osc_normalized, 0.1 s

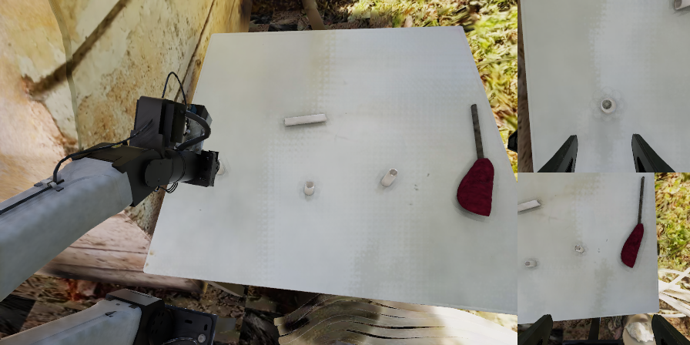R 272 -279 300, 45 -1 -89, -2 -100 0, 92. L 317 208 86, 54 -5 -84, -8 -100 1, 51. Camera 58 3 553, 47 16 -87, 18 -98 -8

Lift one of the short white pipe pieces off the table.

[0.000, 0.000, 0.000, 0.000, 0.000, 0.000, -1.00, 0.000, 0.000, 0.000, 0.000, 0.000, 0.000, -0.09]
